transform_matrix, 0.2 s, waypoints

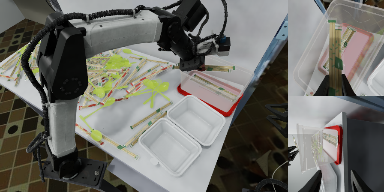R 266 -294 72, 63 64 -44, -20 -41 -89, 49. L 370 -70 157, 24 -55 -80, -96 -4 -26, 20. Camera -82 -5 583, 57 20 -80, 20 -97 -10
right matrix: 0.752 -0.195 0.630 0.266 -0.645 -0.414 0.642 -0.294 0.135 -0.889 -0.437 0.072; gripper: 0.049
left matrix: -0.111 -0.965 0.239 0.370 -0.831 -0.042 -0.554 -0.070 0.545 -0.260 -0.797 0.157; gripper: 0.020

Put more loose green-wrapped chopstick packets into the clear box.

right matrix: 0.750 -0.192 0.633 0.266 -0.647 -0.416 0.640 -0.294 0.140 -0.889 -0.436 0.072; gripper: 0.050
left matrix: -0.373 -0.920 0.122 0.379 -0.772 0.235 -0.590 -0.115 0.514 -0.314 -0.798 0.165; gripper: 0.015
